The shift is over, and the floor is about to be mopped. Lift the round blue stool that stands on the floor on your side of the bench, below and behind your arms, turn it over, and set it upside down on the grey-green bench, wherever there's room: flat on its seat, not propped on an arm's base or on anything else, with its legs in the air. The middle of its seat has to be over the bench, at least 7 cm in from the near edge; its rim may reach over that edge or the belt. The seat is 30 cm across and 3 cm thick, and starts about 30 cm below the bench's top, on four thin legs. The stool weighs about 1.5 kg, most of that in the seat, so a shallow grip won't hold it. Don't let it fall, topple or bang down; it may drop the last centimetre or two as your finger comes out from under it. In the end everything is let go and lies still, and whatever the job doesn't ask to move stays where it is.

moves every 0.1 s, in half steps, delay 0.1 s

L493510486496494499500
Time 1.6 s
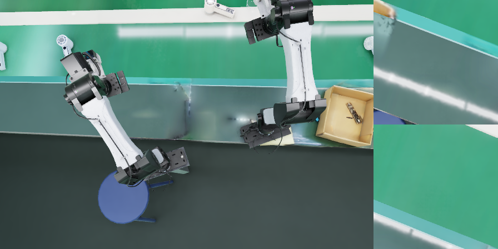C575 R542687376486590542595500531095 L412686333488590542596500528095

L488518473492488500500
L478532450487480501500
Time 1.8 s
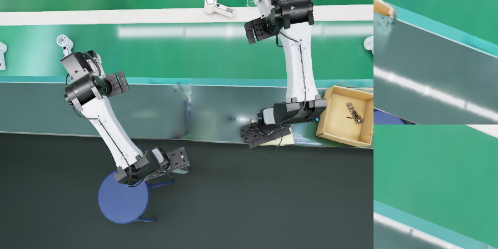C575 R542687376486590542595500531095 L412687333488590541596500528095

L472538432485474501500
L468540421483468502500
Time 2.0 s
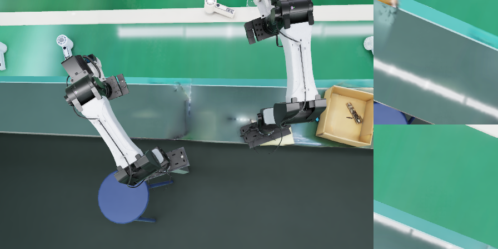C575 R542687376486590542595500531095 L410690329487592537595500533095

L468540423483468502500
L469542424481468502500
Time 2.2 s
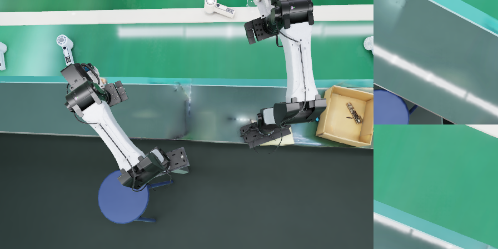C575 R542687376486590542595500531095 L407694323484594531592502540095

L469544424481468502500
L470544422481466502500
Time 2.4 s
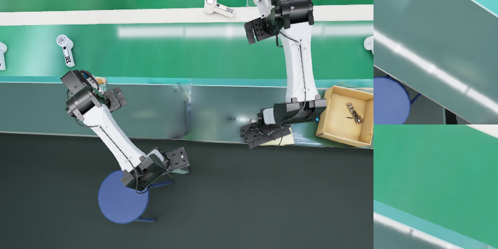C575 R542687376486590542595500531095 L405698318482595525588504547095

L470544422481466502500
L469542424483466504500
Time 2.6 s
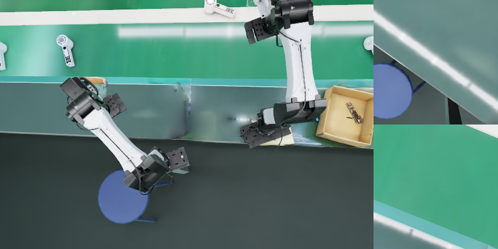C575 R542687376486590542595500531095 L403703312481597518584506554095

L469542424482466506500
L470540422484466509500
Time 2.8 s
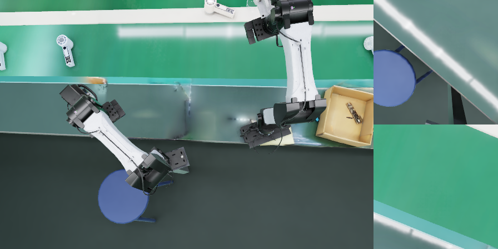C575 R542687376486590542595500531095 L401707306480597511579509561095

L470540422484466509500
L470538420485466511500
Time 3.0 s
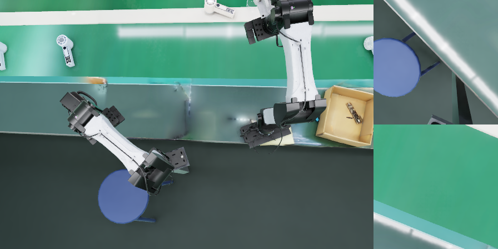C575 R542687376486590542595500531095 L399711300479598505573513567095

L470536420485466513500
L470534420486466515500
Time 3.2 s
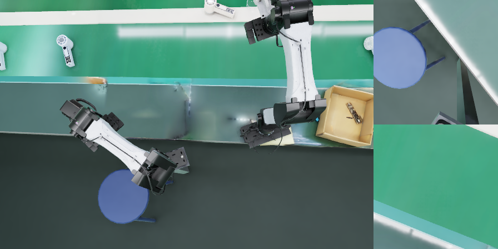C575 R542687376486590542595500531095 L397715294478597499567516573095

L468532419486466517500
L468532419488466518500
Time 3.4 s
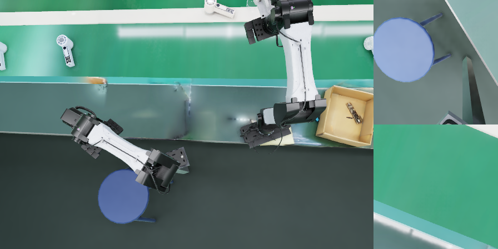C575 R542687376486590542595500531095 L395718287476597493559520578095

L469532417488466518500
L471532418488468518500
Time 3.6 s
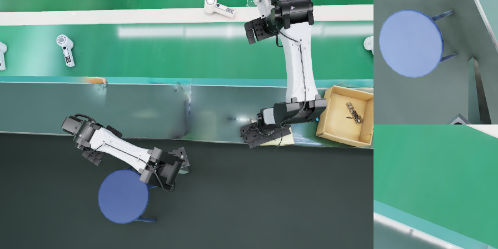C575 R542687376486590542595500531095 L393722281474596488550524583095

L473532418488468520500
L474534421490470518500
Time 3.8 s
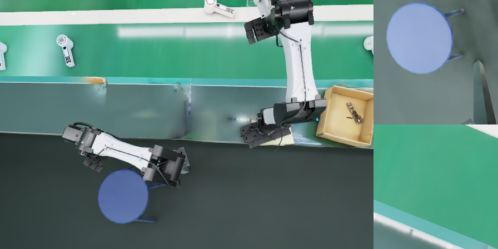C575 R542687376486590542595500531095 L392726274473595483541528587095

L475534419492468519500
L476534421494468517500
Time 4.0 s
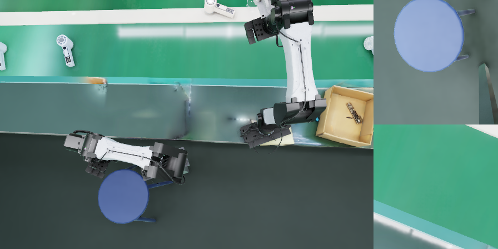C575 R542687376486590542595500531095 L391729268472593478532530590095

L478536422495468515500
L479538426499470512500
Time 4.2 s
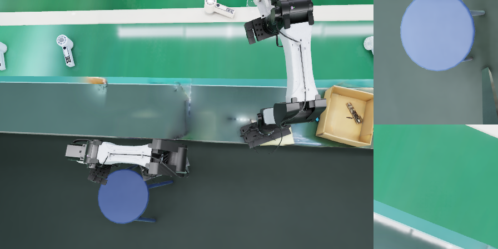C575 R542687376486590542595500531095 L390733262472593475521532592095

L483542427502470511500
L485546435508474508500
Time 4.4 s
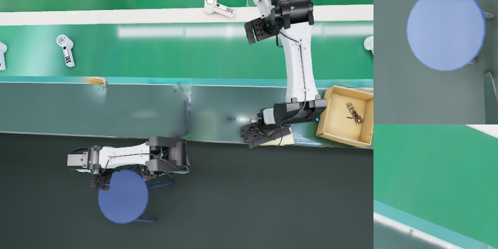C575 R542687376486590542595500531095 L390737255473592471511533594095

L487546448511478506500
L486536462513484507500
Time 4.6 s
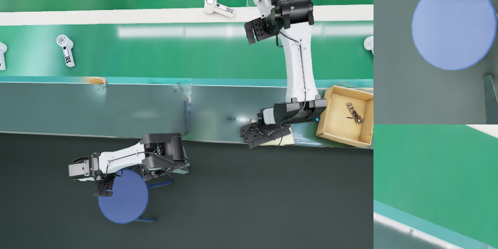C575 R542687376486590542595500531095 L390741249475592470501531595095

L486530472513490507500
L490524479513492507500
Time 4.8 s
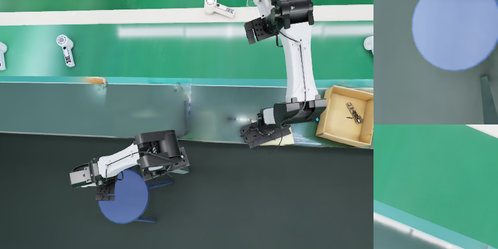C575 R542687376486590542595500531095 L390744246477593471496528596095

L493524484511494505500
L494520489510496502500
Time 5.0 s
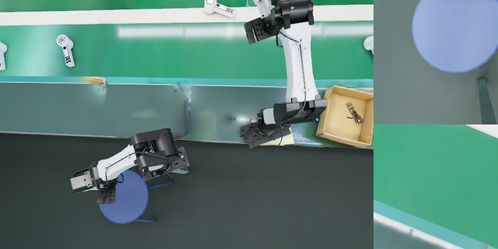C575 R542687376486590542595500531095 L390746243477593472492526596095

L495516495508498502500
L497514495508498502500
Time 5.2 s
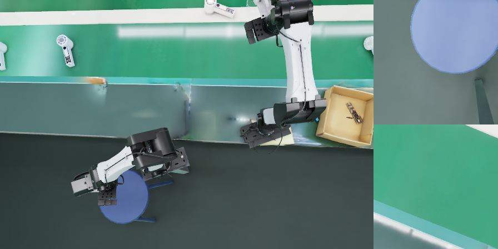C575 R542687376486590542595500531095 L389748242477594474490524596095

L499514494508498502500
L502516492508496502500
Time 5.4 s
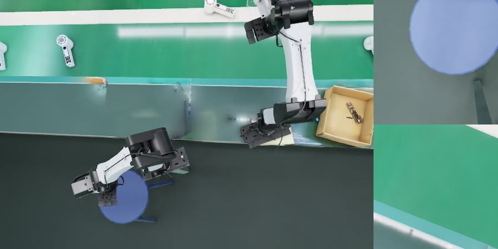C575 R542687376486590542595500531095 L389749241477594475488523597095

L502516492508498500500
L501514496508498500500
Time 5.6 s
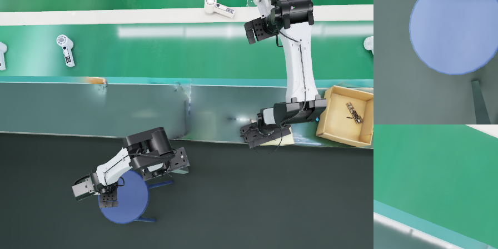C575 R542687376486590542595500531095 L390750240477594476486522597095

L498508500506500501500
L498504502
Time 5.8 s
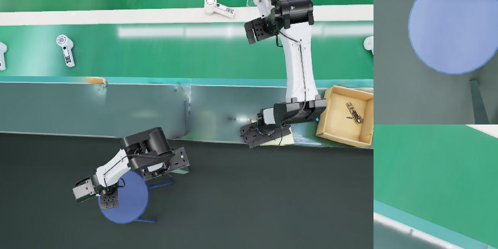C575 R542687376486590542595500531095 L390751240477595477485520597095

L499502504
L501502504
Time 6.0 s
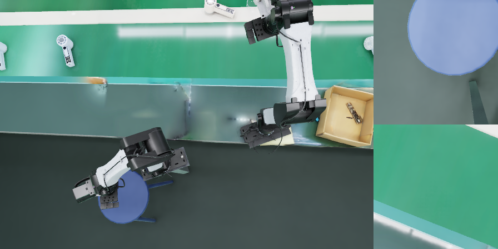C575 R542687376486590542595500531095 L389751240477594477485520597095

L501502504
hold
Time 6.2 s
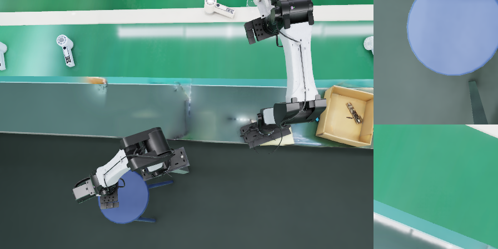C575 R542687376486590542595500531095 L389751240477595477485520597095

hold
hold
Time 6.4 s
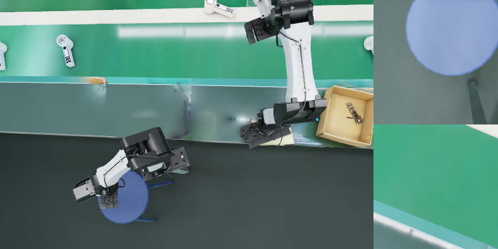C575 R542687376486590542595500531095 L389751240476595478486519597095

hold
L505514489506494499500
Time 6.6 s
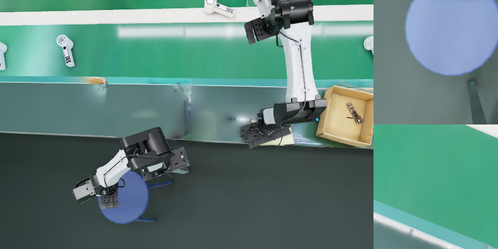C575 R542687376486590542595500531095 L389751240476595478486519597095

L509528477512488501500
L514550464524480501500
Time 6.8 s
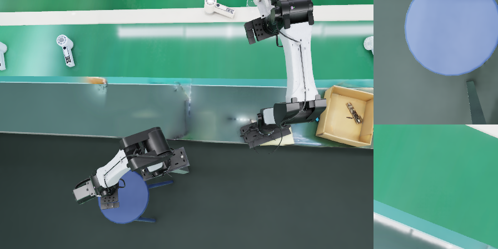C575 R542687376486590542595500531095 L390752239477595479484517597095

L515562460530476504500
L511566457537476510500
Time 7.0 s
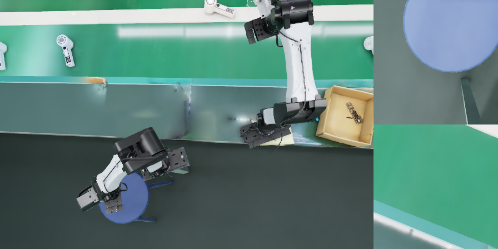C575 R542687376486590542595500531095 L393756236480597484476511597095

L508564461538476514500
L506562462539476519500
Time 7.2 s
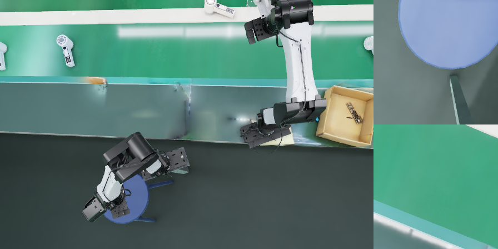C575 R542687376486590542595500531095 L396762232481598492467502594095

L502558464538478523500
L500554461537478527500
